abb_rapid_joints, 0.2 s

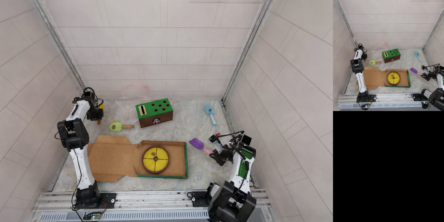R joints -35 62 45 -65 -35 -72, 201 -332 125, 41 40 -82, -64 77 6, 25. L joints 13 135 120 -62 0 -2, 504 416 63, 22 6 -97, -23 97 1, 23. Camera -122 -58 893, 64 -2 -77, -2 -100 1
T_ROB_R: MoveAbsJ [-35.0,62.3,45.2,-65.4,-35.1,-72.1], vmax, fine, tool0;
T_ROB_R: g_MoveTo 24.8;
T_ROB_L: MoveAbsJ [12.9,134.7,120.0,-62.0,-0.5,-1.8], vmax, fine, tool0;
T_ROB_L: g_MoveTo 22.8;

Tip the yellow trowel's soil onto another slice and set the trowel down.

T_ROB_R: MoveAbsJ [-55.2,61.2,37.0,-60.1,-47.6,-82.5], vmax, fine, tool0;
T_ROB_R: g_MoveTo 0.0;
T_ROB_L: MoveAbsJ [12.6,126.5,113.8,-63.1,1.8,8.0], vmax, fine, tool0;
T_ROB_L: g_MoveTo 0.0;
